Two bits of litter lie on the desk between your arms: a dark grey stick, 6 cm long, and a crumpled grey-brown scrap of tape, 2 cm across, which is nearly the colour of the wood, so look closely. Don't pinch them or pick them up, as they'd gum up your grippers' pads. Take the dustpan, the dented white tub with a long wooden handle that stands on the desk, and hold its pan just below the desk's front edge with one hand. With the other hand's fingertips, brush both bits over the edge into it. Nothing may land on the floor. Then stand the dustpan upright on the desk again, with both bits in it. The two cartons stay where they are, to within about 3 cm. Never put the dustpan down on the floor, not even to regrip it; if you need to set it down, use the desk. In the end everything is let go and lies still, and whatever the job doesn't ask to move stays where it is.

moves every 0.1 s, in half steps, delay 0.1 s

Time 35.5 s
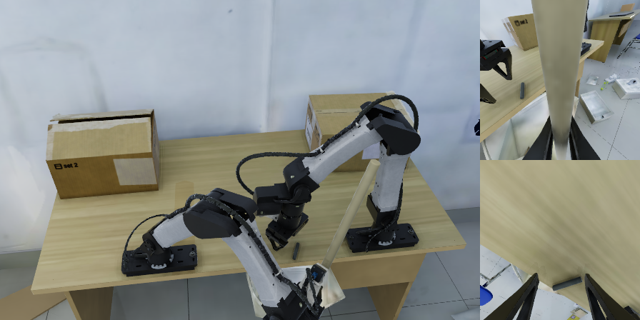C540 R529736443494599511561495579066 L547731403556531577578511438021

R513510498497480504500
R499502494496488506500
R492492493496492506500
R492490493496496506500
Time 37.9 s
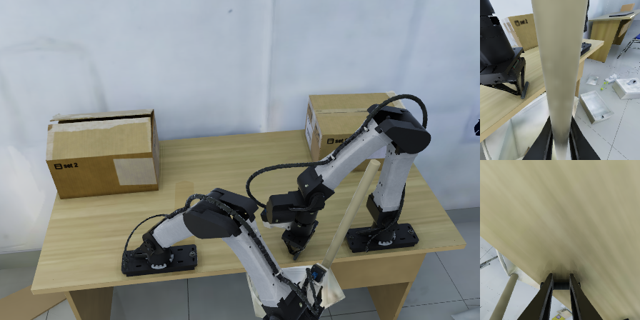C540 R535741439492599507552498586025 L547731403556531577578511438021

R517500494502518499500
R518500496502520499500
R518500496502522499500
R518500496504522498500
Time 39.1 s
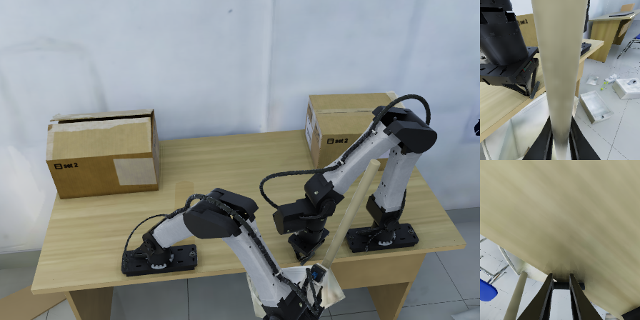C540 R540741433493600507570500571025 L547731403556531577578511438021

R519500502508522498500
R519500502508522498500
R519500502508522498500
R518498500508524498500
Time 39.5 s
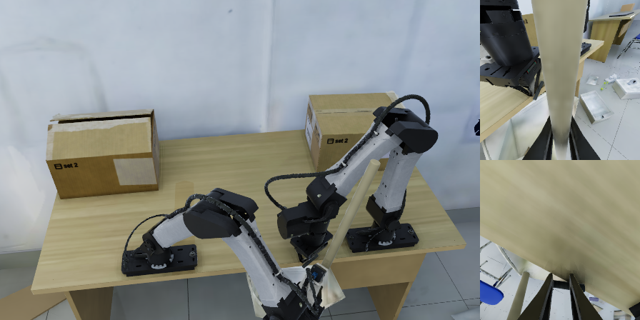C540 R542741431494600508576500565025 L547731403556531577578511438021

R518498500508524498500
R518498500508524498500
R518498500508522498500
R513482507509518500500
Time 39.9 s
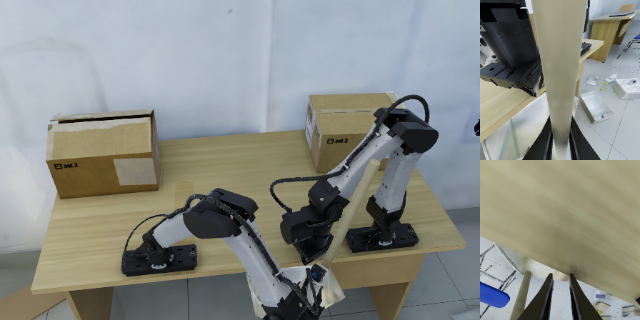C540 R544741429495600508581499559025 L547731403556531577578511438021

R509466513509514500500
R504438521509510500507
R500416522507506501507
R501404529509506500520
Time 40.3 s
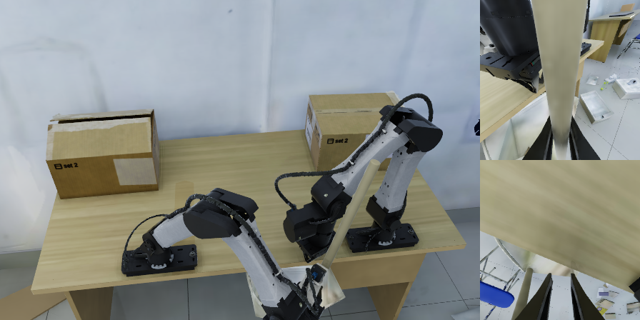C540 R545734429494600508583501556031 L547731403556531577578511438021

R511404535509504496517
R518424536512502492516
R521444534511500490508
R521468528511500490500
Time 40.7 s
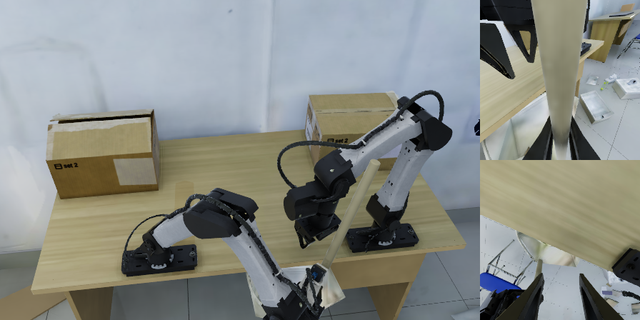C540 R544721431493599507584502554055 L547731403556531577578511438021

R515482521512500492500
R507488514509500496500
R502490513508500498500
R496490511507500501500
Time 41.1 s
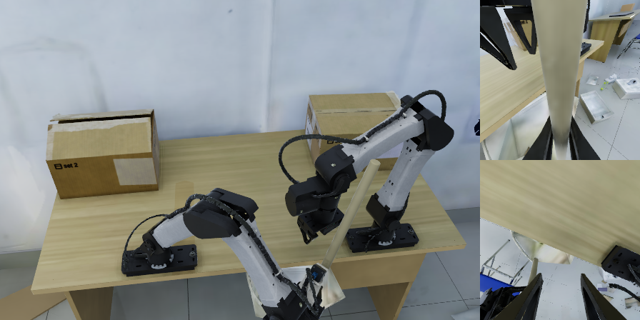C540 R546721433496600509584498554055 L547731403556531577578511438021

R496490511507500501500
R496492509507500501500
R499496507
R500500504
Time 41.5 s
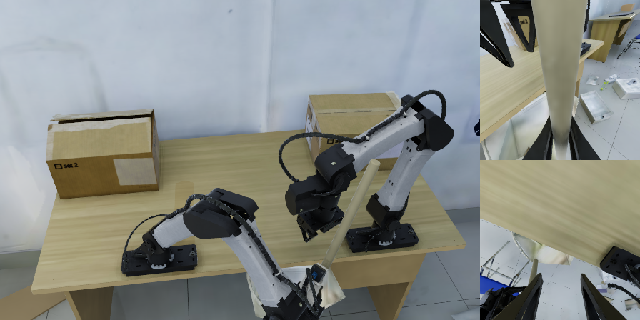C540 R546719434495599511584498554055 L547731403556531577578511438021

hold
hold
hold
hold
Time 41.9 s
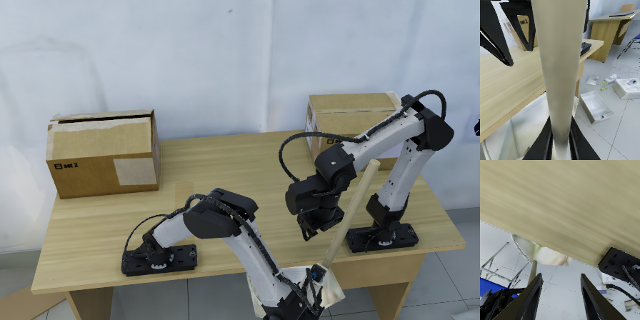C540 R546719435496599512584497554055 L547731403556531577578511438021

R504494516 L503496479496500500490
R507486537 L508494458493500499490
R516472568 L514490433488500499490
R522462589 L513498418485500501490
R535456601 L504500418485500505490
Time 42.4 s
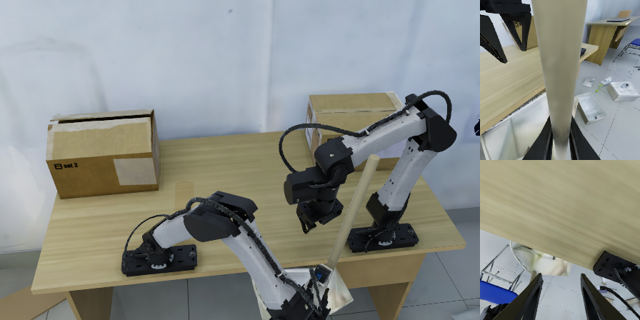C540 R547716444495599513587498550055 L551726395559531575578502438021

R543458604499490498500 L497498426486498512490
R555458598502490499507 L490468453487496515490
R563460591503490501507 L487440478489496514490
R578464580505490502512 L481414498494496514490
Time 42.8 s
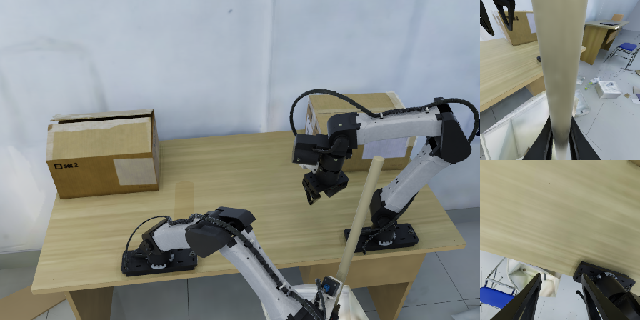C540 R554709463495599515589497545061 L553719383560536571577496437021

R586466574508492503509 L481394507494496514490
R595472565509494504515 L482368513490498512490
R601476559511498504511 L482352518487498506490
R597482552509496504514 L472368547488500508490
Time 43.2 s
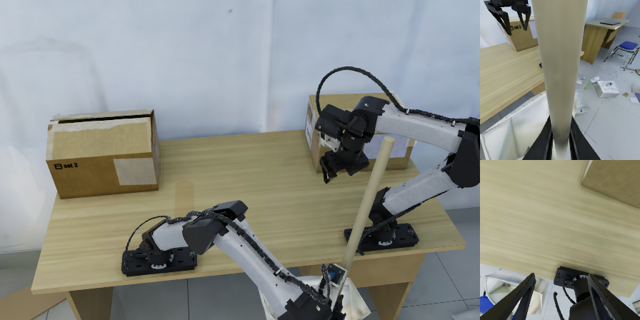C540 R571703477495597522593497536080 L553703383560538571577496437021

R587488544509492504509 L465394573492502511490
R561494532504486504509 L456434600494504514490
R534496523504480507505 L459464610494506514490
R504500512502476508500 L464488607489508510490
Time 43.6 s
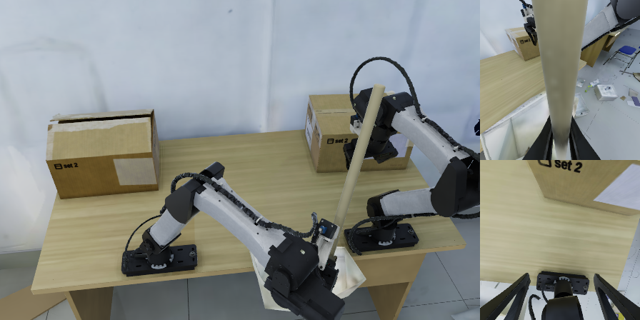C540 R587700484498596527596495527093 L545687399558540571578498438021

R486498507503478510500 L471500604487510504490
R479498506504482509500 L476502604485514501490
R479498506504488512500 L479498606483516497490
R480498505504492512500 L483494609484518495490
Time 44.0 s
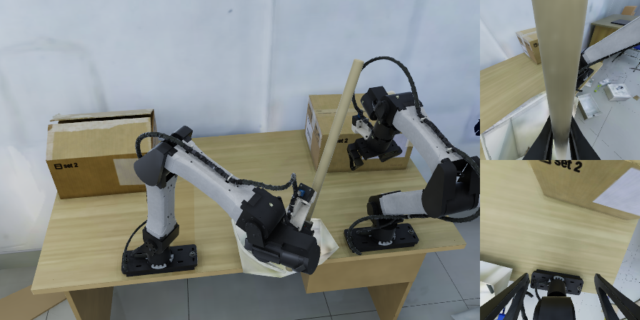C540 R588700484496596526594494534093 L535688423556543571578501438021

R480498505504494512500 L489490608486522494490
R483498506504496509500 L494488606486524494490
R489500505503498505500 L500486603487528491490
R495500503 L504482598488532488490
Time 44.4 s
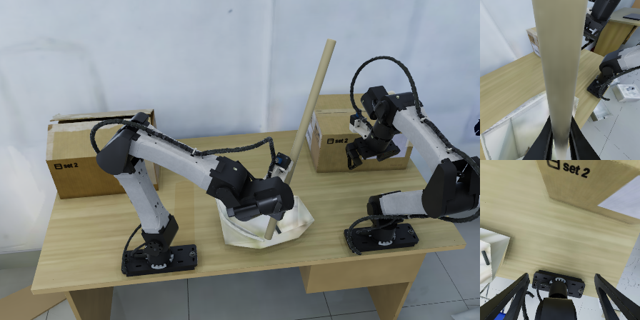C540 R585700485492596527593498536093 L524689448553547571580502439021

L510480596488534486490
L520484581490538485490
L530486570492540479490
R502504499 L542500535495540480490
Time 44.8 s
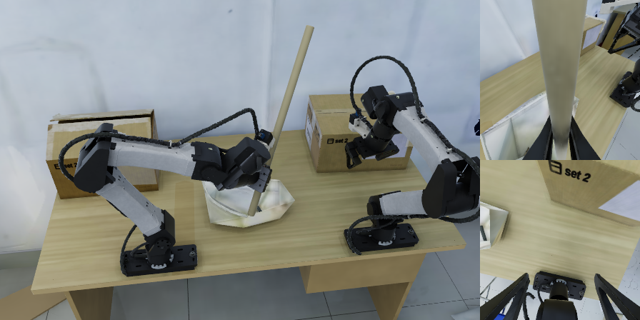C540 R585700485491596528593498537093 L516691470552552568580500440021

R502504499 L549512509497540481490
L555510484497536486490
L553508476496534488490
L547508474494530492490
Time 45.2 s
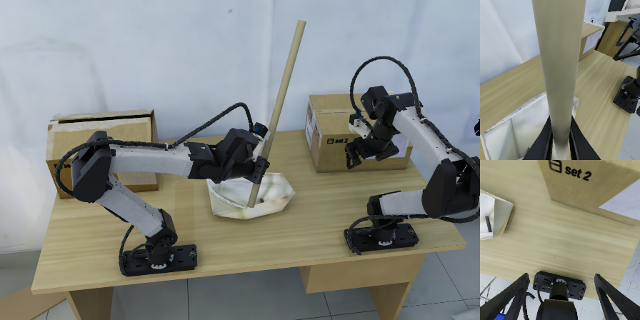C540 R585700485491596527593498537093 L516692474557548567577498436021

L545508473492528493490
L543508474491526491490
L543508474491524491490
L539506474492522493490
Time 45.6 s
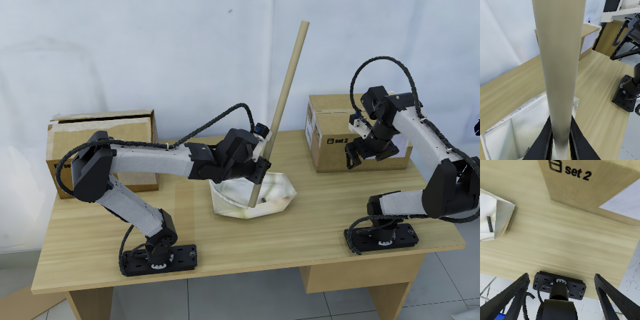C540 R585700485491596527593498537093 L518692474559547566575498434021

L530506476490520494490
L524506477491518496490
L519506479492516497490
L515504481492514497490
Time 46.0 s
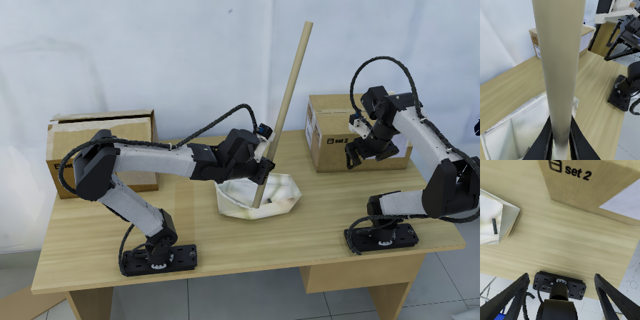C540 R585700485491596527593498537093 L520692473562547563572496431021

L512504483492512497490
L509504487495508498490
L504504489496506500490
L503504492
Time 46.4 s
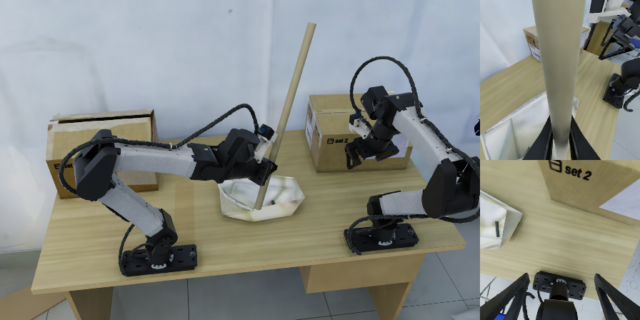C540 R585700485491596527593498537093 L521692472565547560570494429021

L501504493
L502504495
L500504496
L498504496
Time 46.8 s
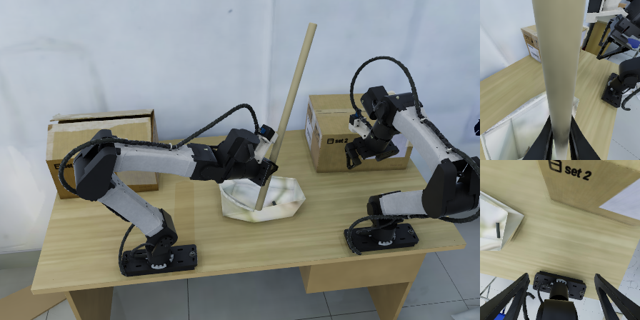C540 R585700485491596527593498536093 L522692471566547559569493428021

L498504496
L499504498
L499504498
L499504498
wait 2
L497502499498498501514
L497502499498498501512
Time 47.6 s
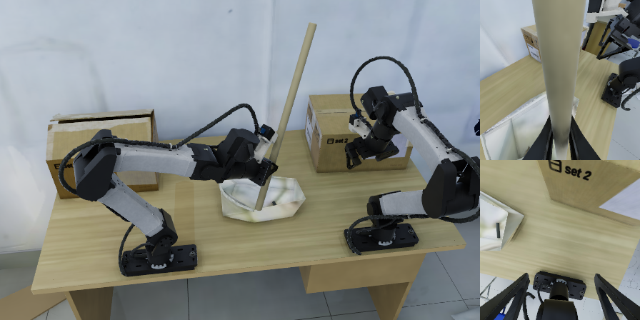C540 R585700485491596527593498536093 L522692471566547558569493428021

L497502499498500501511
L502488508504496494500
L504480512507494492500
L504480512507494492500
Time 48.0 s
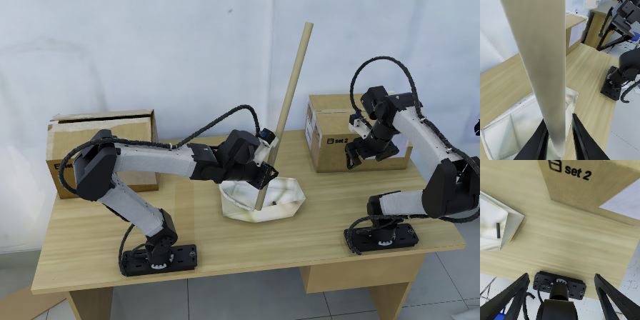C540 R585700485491596527593498536093 L521695470565552555567494426032

L501478511507494492522
L499480507505494493522
L482472491504496494524
L466464477504496496513
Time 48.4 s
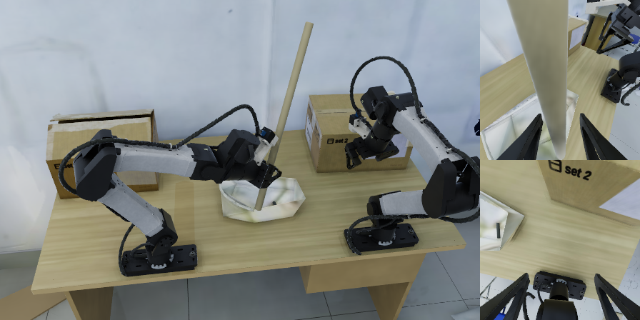C540 R585700485491596527593498536093 L521694470566550556568493427059

L443450457503496496525
L425450448503494501519
L426462454500494504520
L432466467499492507510
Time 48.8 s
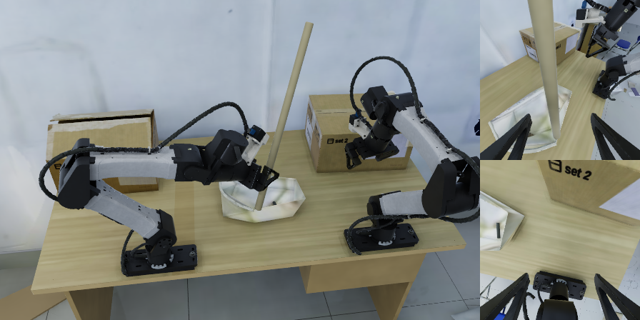C540 R585700485491596527593498536093 L514685460570546555565491425088

L454480487499490507506
L470492499499490507500
L480498505501492506500
L487492506502494504500
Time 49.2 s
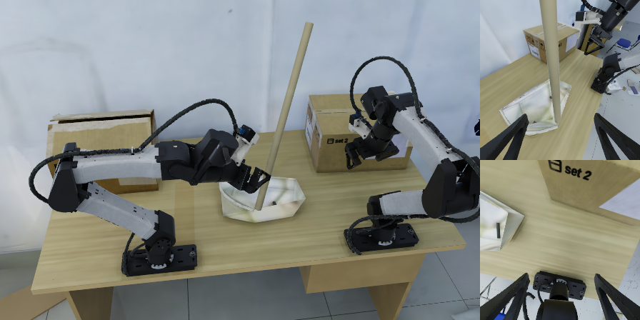C540 R585700485491596527593498536093 L509684458567548556567492426093

L492486506
L494484505
L496484504
L496490502
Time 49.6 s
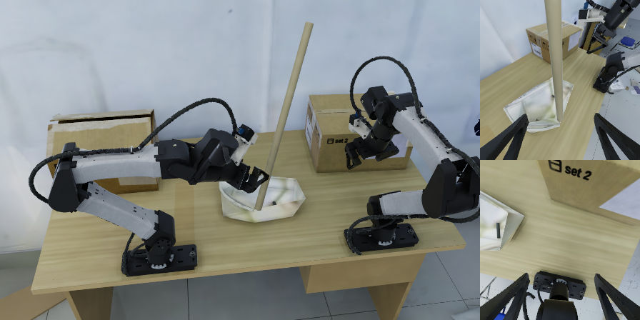C540 R585700485491596527593498536093 L508683459566548557568493427093

hold
hold
hold
hold
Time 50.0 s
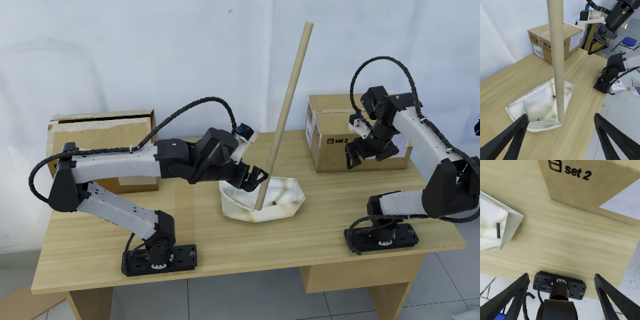C540 R585700485491596527593498536093 L507683459565548558569494428093

hold
hold
hold
hold
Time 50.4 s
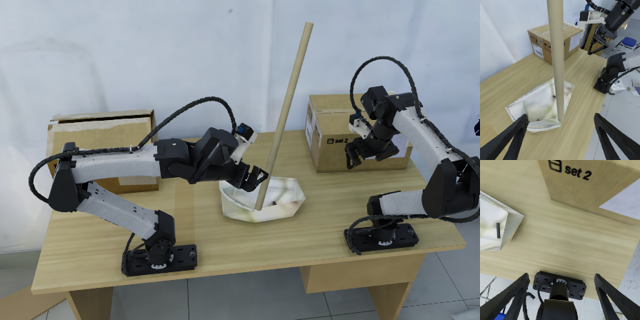C540 R585700485491596527593498536093 L507683459566548558569494428093

hold
hold
hold
hold
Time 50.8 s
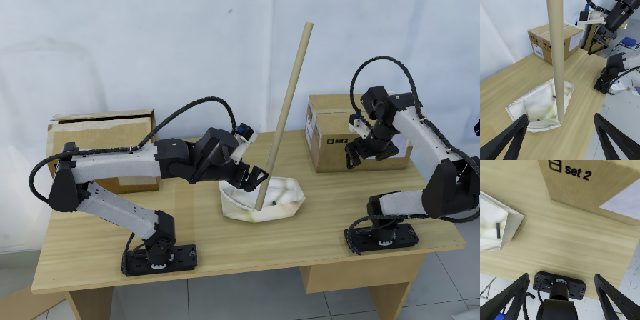C540 R585700485491596527593498536093 L507683459566548558569494428093

hold
hold
hold
hold
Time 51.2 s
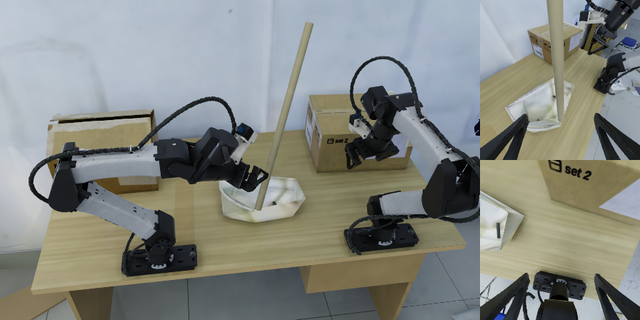C540 R585700485491596527593498536093 L507683459566548558569494428093

done
